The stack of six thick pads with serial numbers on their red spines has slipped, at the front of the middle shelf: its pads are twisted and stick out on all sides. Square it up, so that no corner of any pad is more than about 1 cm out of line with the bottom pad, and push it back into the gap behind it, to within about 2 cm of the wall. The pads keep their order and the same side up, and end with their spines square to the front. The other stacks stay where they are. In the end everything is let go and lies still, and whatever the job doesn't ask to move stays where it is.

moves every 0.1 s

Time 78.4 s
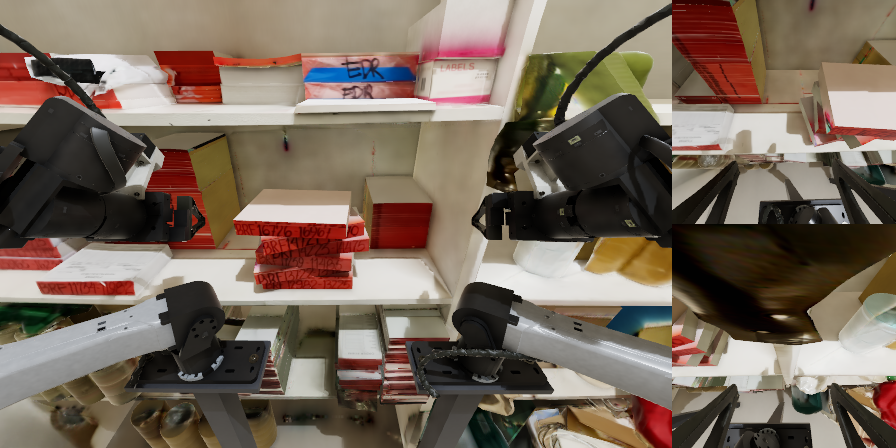C529 R570549341499556583600501500093 L433549341501555584600498500093

R486501498501493503460 L511510497496502501460
R471503496502486506460 L522519493491503502460
R471502497503486506460 L523519494491504502460
R461501501504482506460 L529519498492508501460
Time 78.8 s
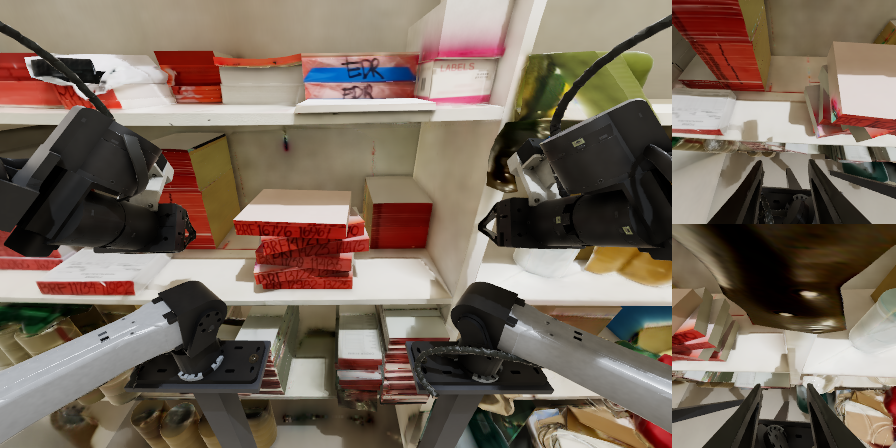C529 R565551339492555583600505506037 L435554338496562578600501505036

R453499506505479506463 L535519503493514500463
R454499507505480506482 L531518504494512500482
R453497511506480508500 L530516508495515499500
R450495515507479509500 L531514511496518498500
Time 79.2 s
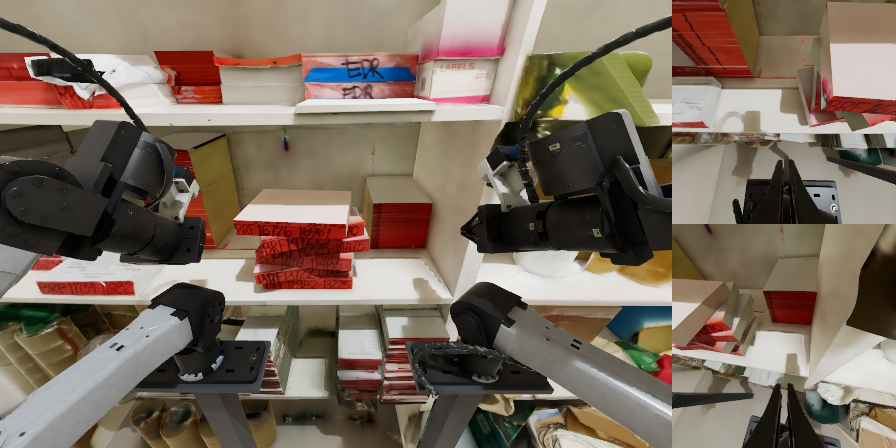C529 R554554341477554581597509522009 L442562338499570571600501501007

R453495516507481509500 L528515513496517498500
R452494519507482510500 L522515516496514497500
R452492521507482511500 L520515521497513497500
R463491517506486508500 L514508518499511497500
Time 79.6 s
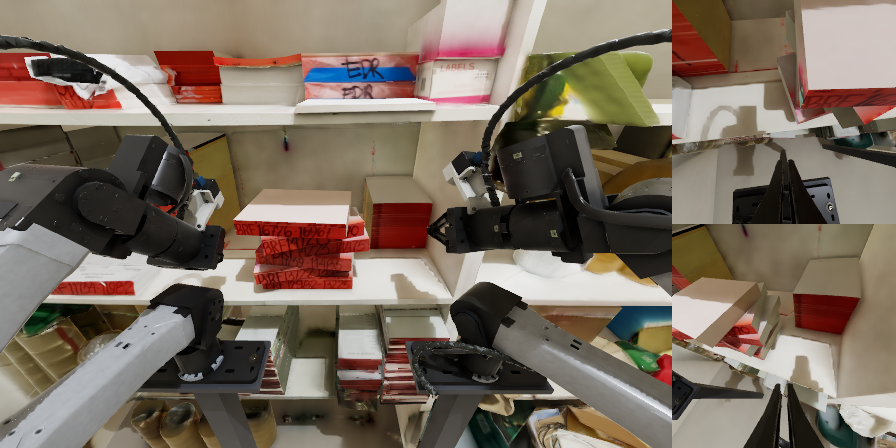C529 R541556346461551577592516537009 L447568341507576565600499491007

R470491515506488507500 L509505516501509497500
R466490517507486508500 L508501522503515494500
R457494521506481510500 L511503528504522492500
R460495518505481508500 L514502526506525492500
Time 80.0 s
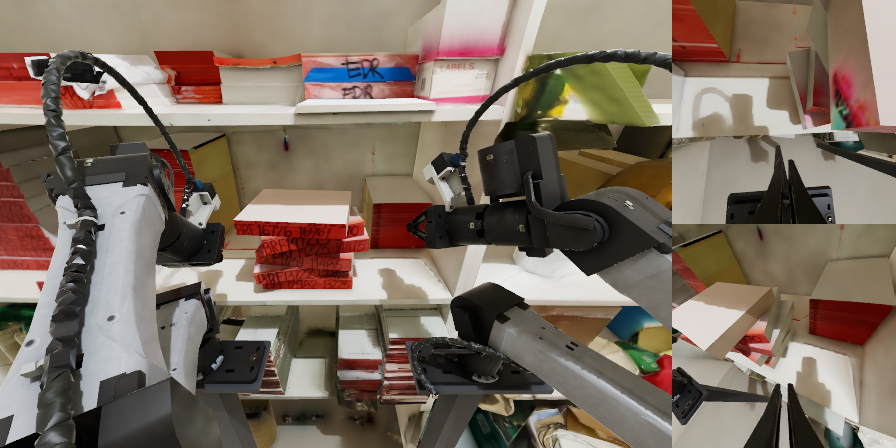C529 R534558351451548573587521545009 L444572346510579560600491496007

R460491519507480510500 L515495530512530491500
R459487521509479512500 L508488532517528489500
R458488523509477512500 L502484534518525485500
R458488523509476512500 L502480534521525484500
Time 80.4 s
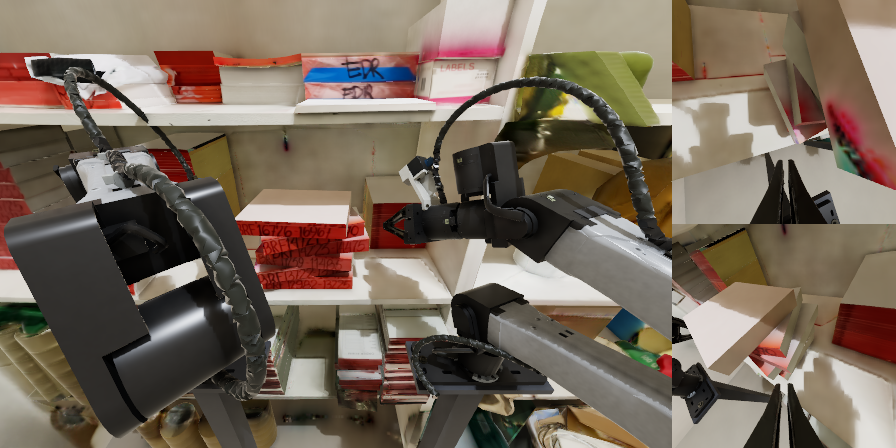C529 R524561358437544564577528557009 L445573353535573559594476475007

R463485524509476512500 L506471530525524486500
R468483523510478511500 L507464526526521488500
R476482518510481509500 L507464521523516491500
R482483515510484507500 L509469515519512492500
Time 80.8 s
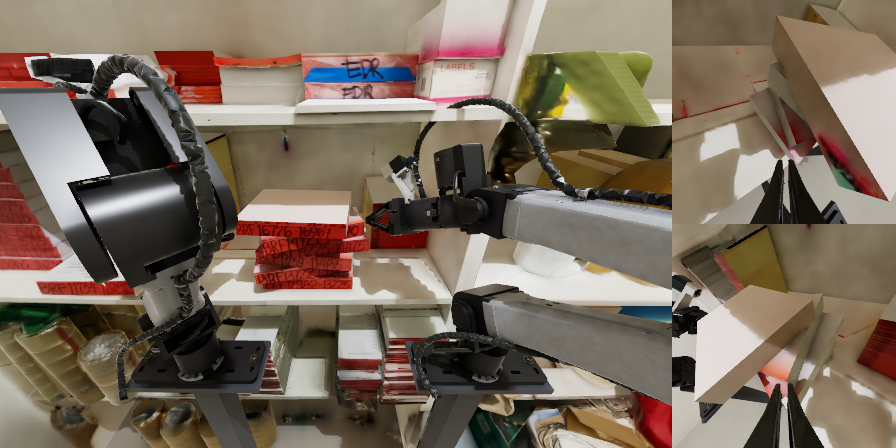C529 R516561365424539552565534568009 L445568361554559561584470454007

R487484512509487505500 L510474509515509492500
R491485512507489504500 L511476506513508492500
R492485511507490503500 L510478505510507491500
R494483511507491503500 L509480505509505492500
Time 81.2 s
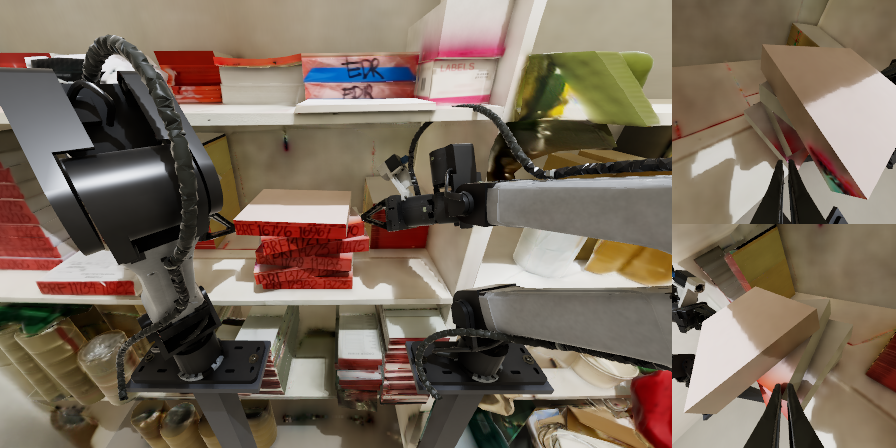C529 R515562369419537546558536573009 L446565362561551561579470446007

R494485509507492503500 L509481504508505492500
R495485509506493503500 L508481504508504492500
R495485509506493502500 L508481504507504492500
R495485508506494502500 L507483503506503493500
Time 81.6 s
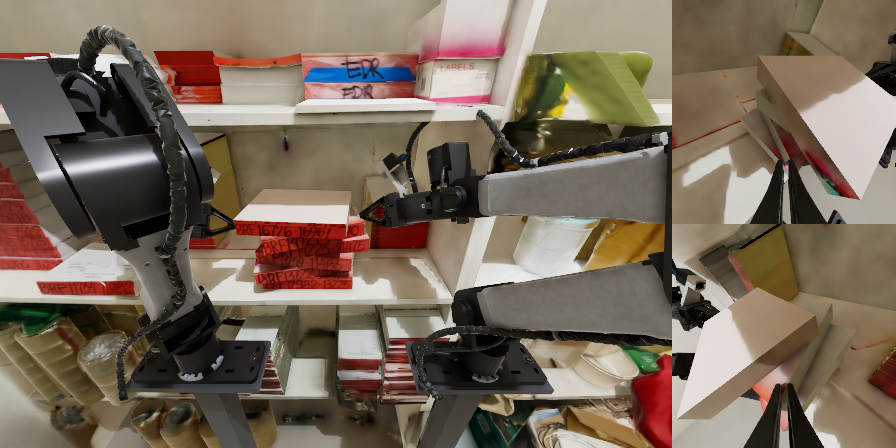C529 R514562371417537542555537575009 L447563363565547560576469443007

R496486505506495502500 L507484502505502494500
R497488502505496502500 L506486502504501494500
R498486501506497502500 L506487501503501495500
R498487502506497502500 L505488501503501495500
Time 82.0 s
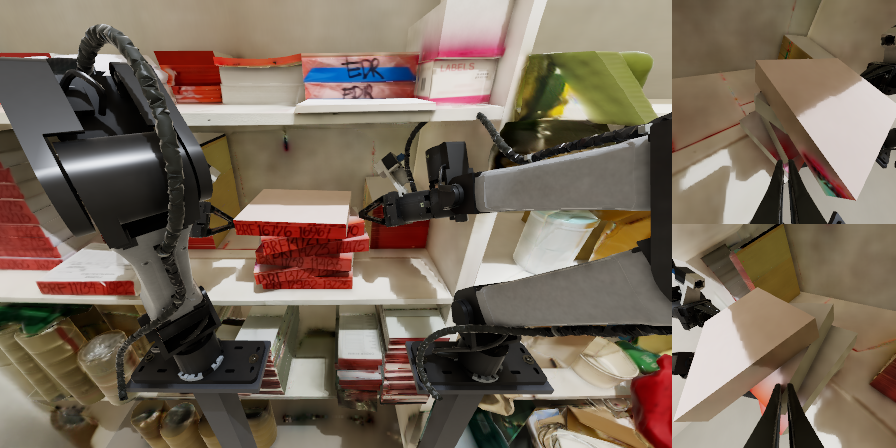C529 R514562372417537541554537576009 L447562363566545560575469442007

R498487502505497502500 L505488501503501495500
R498488502505498501500 L504490501503500495500
R498492501503499501500 L503493501502500497500
R499497500 L502496500
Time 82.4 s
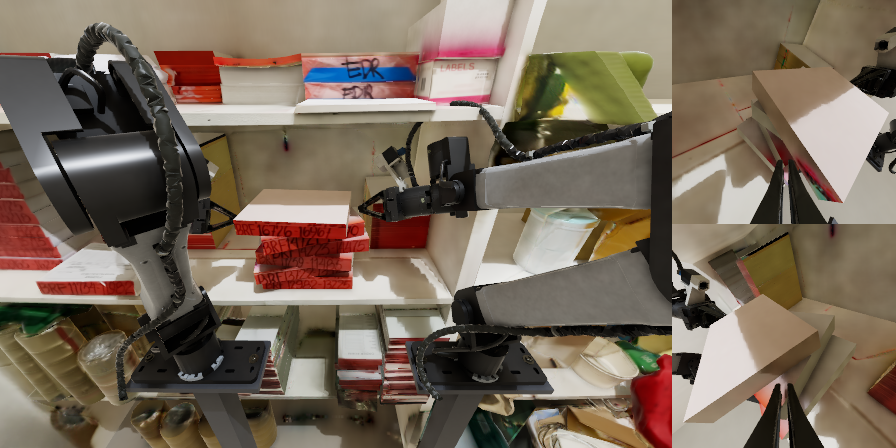C529 R513558373415534541552534578009 L448560364568541561574468440007

hold
hold
hold
hold
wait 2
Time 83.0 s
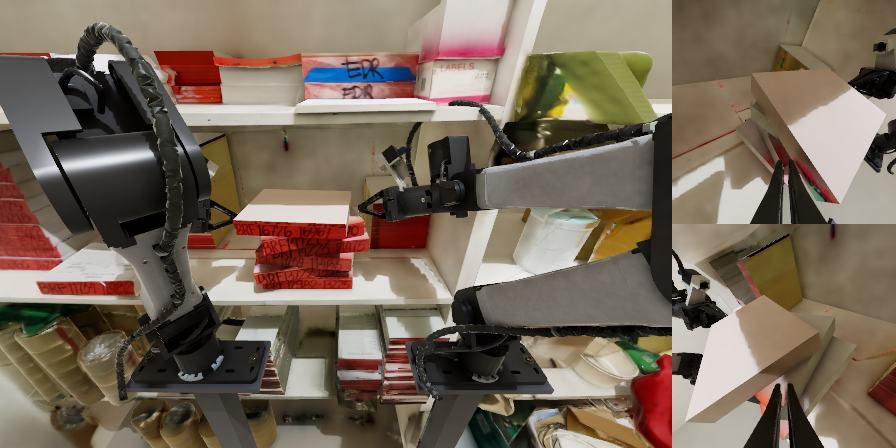C529 R513558373415533541552534579009 L448559364568541561573468440007

R500502500
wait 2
R495502500500499499500 L504501500500501499500
R490502500501497499500 L508501499500502497500
R486501501502496499500 L512501499500504495500
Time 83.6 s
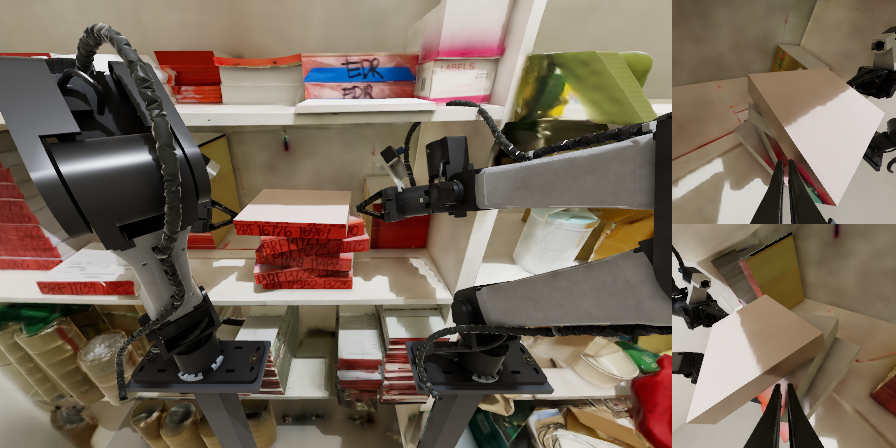C529 R512558372414533540550534580009 L450559363569540560572468439007

R484500503502496499500 L514501499500505494500
R487496503503496500500 L515502496498504492500
R490492503504497501500 L515502494496502490500
R492490504504498501500 L517501491495502489500
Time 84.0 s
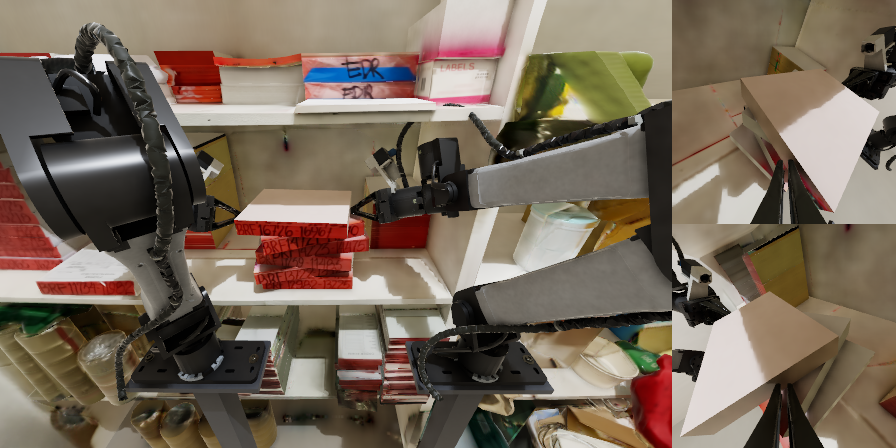C529 R509559372414534537548533581009 L451558364571539559570469436007

R491489504505497501500 L520501489494502488500
R490489507504498500500 L520500488495503489500
R489489509503498499500 L521500488495503489500
R488489510502497499500 L521500488495503490500
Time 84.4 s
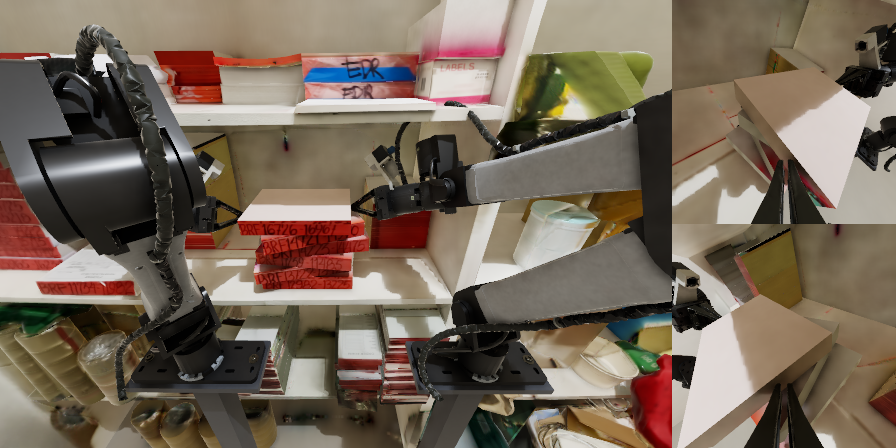C529 R509559376416536542553531579008 L452558363572537559569468435006

R488490509502497500500 L521500488496503490500
R486492506501495501500 L521500488496503491500
R485493503500493501500 L520500489496504491500
R484493504499492502500 L521500489497504491500
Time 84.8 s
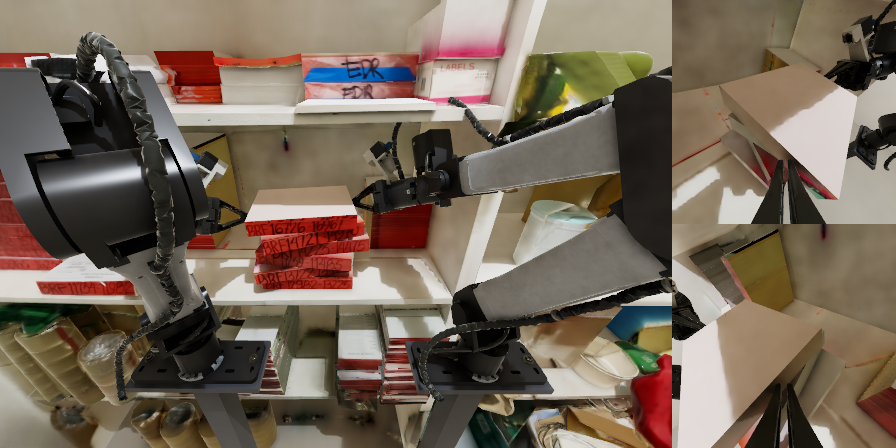C529 R510559382420539545557530576008 L455558362573537558568470434006

R483494503498490503500 L520500490497504491500
R483493500498488504500 L519500490498504492500
R483494497498487505500 L518500491498505492500
R483494494498486505500 L517500492498504492500
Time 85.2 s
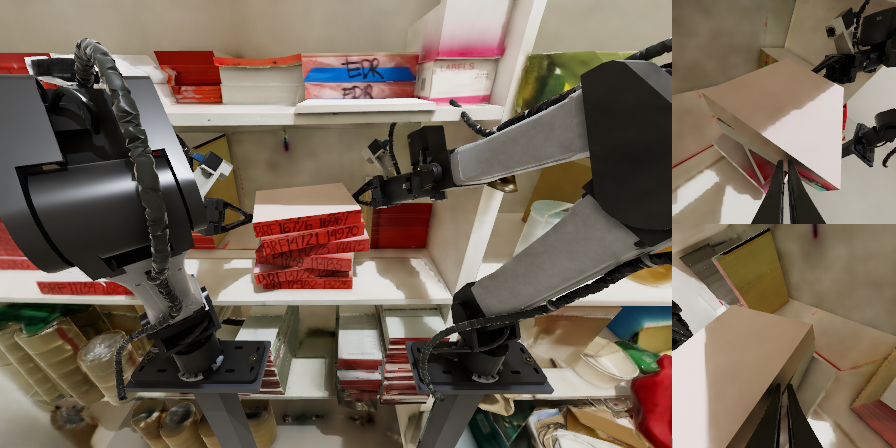C529 R510559387420540545558531575008 L457558361574536556566471431006

R483494492497485506500 L516500493498504492500
R482494492497484507500 L516500493499504493500
R482495491496484507500 L515500493499504493500
R482495487497484507500 L513500494498503493500
